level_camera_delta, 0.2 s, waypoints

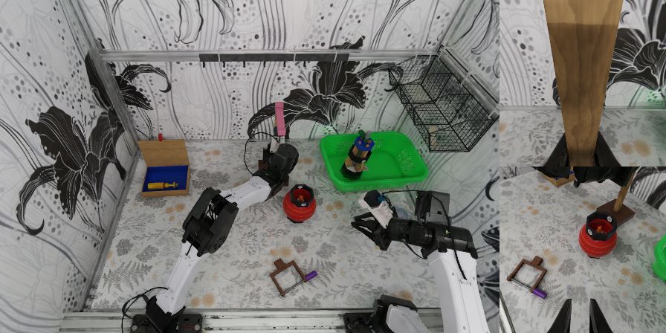R 296 686 358, -63 59 50, 63 1 77, 20. L 93 725 699, 1 19 98, 100 0 -1, 20. Camera 919, 0 78 63, 100 0 0

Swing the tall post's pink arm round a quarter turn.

R500500500500500500499 L500483502506516500480
